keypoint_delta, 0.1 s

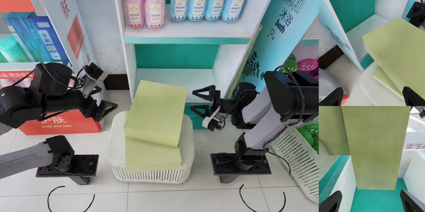R 147 595 458, -97 6 23, -5 -100 4, 92. L -166 488 388, 61 57 55, 67 1 -74, 91. Camera 724, 1 81 59, 100 -2 0

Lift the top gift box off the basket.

R492495497499499498500499494 L500500500503500497497500503
